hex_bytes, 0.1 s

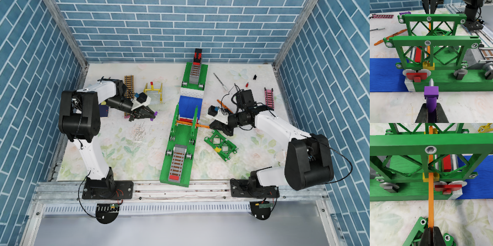R 140 772 421, -70 70 13, 19 1 98, 5. L -123 754 464, 91 38 -16, -17 0 -99, 9. Camera 890, 2 87 49, 100 -2 0

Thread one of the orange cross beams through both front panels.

815804818800800800FFF800800800800800800FFF
